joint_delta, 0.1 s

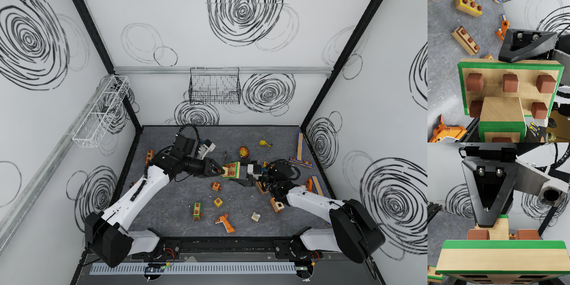R joints 27 77 31 51 -55 -17, 242 -22 255, 13 99 5, 92 -14 36, 63. L joints -29 75 70 -42 46 -30, 228 37 272, 5 -86 -50, -36 -48 80, 32. Camera -126 65 886, 64 -1 -77, 0 -100 1

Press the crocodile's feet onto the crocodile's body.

R497502498481502497487 L517501494464519517486
